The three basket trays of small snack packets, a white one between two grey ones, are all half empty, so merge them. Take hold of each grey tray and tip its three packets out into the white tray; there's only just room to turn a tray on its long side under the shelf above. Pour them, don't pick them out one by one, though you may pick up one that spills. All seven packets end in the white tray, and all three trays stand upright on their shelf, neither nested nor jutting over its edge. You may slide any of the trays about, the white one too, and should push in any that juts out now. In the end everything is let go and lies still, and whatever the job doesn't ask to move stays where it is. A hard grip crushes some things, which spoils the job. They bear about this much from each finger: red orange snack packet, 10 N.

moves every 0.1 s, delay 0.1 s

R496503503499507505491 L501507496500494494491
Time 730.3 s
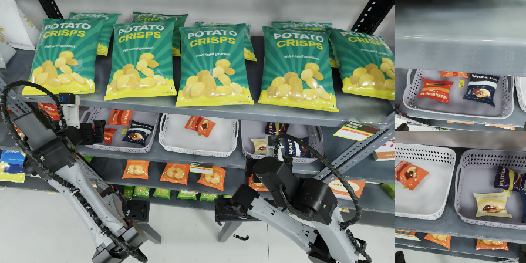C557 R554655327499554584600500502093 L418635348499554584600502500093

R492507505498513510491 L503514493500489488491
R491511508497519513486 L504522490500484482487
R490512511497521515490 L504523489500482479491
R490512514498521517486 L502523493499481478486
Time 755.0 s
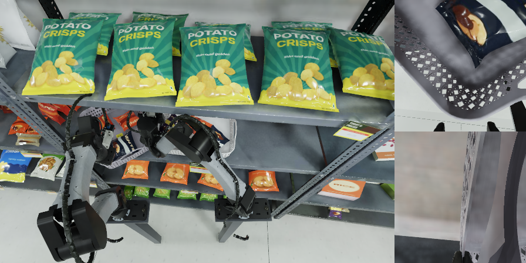C557 R456675404507495600599490493003 L411689343479594528595526484035

R500500500500500500498
R505494497
R504489497502500503498
R502489496502500503498
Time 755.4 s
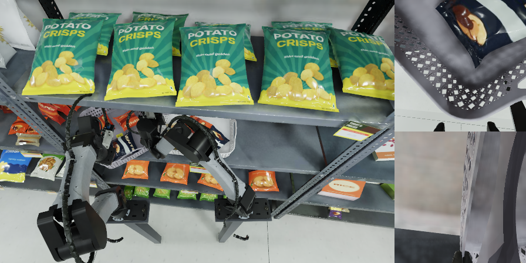C557 R456679404507496600599487493003 L411689343479594528595526484035

R501487497502500503498
R501485498503500503498
R501485498503499503498
R501485498503499503498
R499477494503495503498
R497469489504490503498
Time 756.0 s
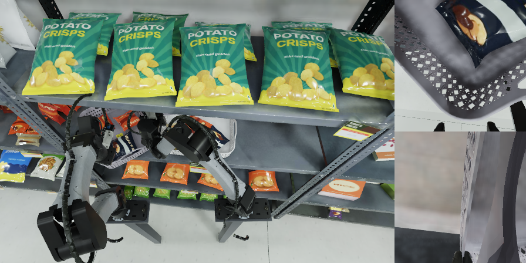C557 R457679404508497600599486492003 L411689343479594528595526484035

R502463482504486508498
R505454477505483515498
R515451476506481517498
R522453477507480517498
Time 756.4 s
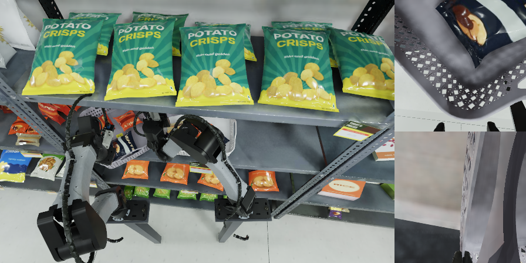C557 R460676399497499600599487503003 L411689343479594528595526484035

R518459483507482514498
R524464489508485512498
R528466492508487510498
R531469491508488508498
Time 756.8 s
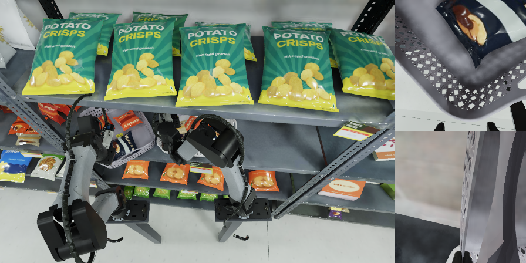C557 R469673393482500598598493518003 L411689343479594528595526484035

R534466495509490508498
R534464498510492509498
R534466499510493509498
R534467500510495508498
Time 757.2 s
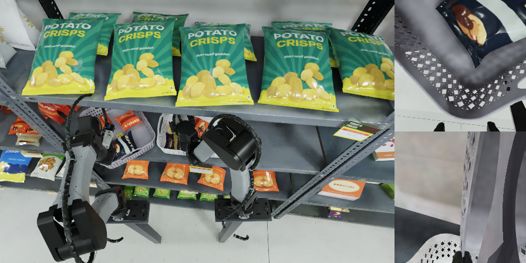C557 R483673393477503597597493523003 L411689343479594528595526484035

R535467501510496508498
R534467501510497508498
R535466501511498508498
R535465501512499507498
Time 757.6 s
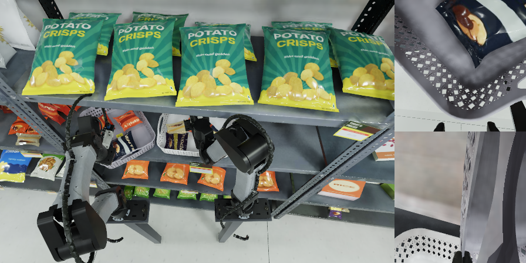C557 R498674395478504598597494522003 L411689343479594528595526484035

R533465501512499507498
R534467502512500506498
R534469503511500505498
R532471503510500503498
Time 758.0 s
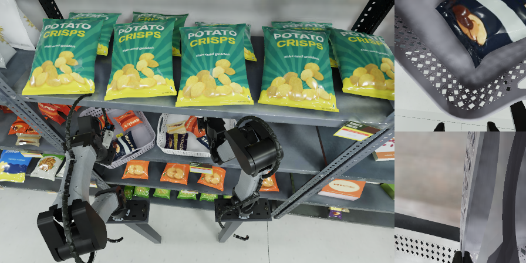C557 R512674397483506598598496518003 L411689343479594528595526484035

R532473503508499501498 L499500499
R532474504506498499498 L498500498499500501500
R530477504505497497498 L498500498
R529483499501495495498 L501499498497505505500
